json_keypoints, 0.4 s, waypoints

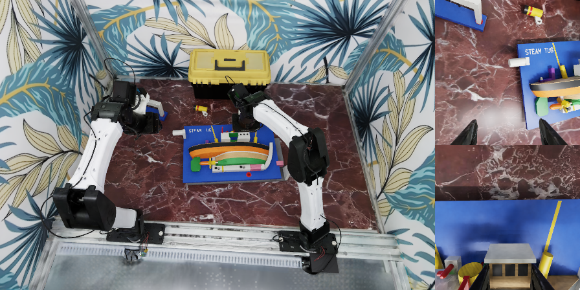R 406 -68 98, 26 2 -97, 9 -100 0, 37. L 312 260 223, 42 -22 -88, -3 -97 23, 61. Camera -179 10 979, 50 2 -87, 5 -100 1
{"right": {"points": [374.9, -70.9, 214.0, 402.9, -39.5, 98.0, 408.2, -96.8, 98.0]}, "left": {"points": [261.3, 286.4, 328.3, 311.0, 220.4, 232.4, 313.1, 298.7, 213.5]}}

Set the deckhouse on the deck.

{"right": {"points": [367.4, -72.6, 213.7, 397.4, -59.2, 97.9, 399.4, -79.1, 97.8]}, "left": {"points": [261.3, 286.4, 328.3, 311.0, 220.6, 232.4, 313.1, 298.5, 213.5]}}
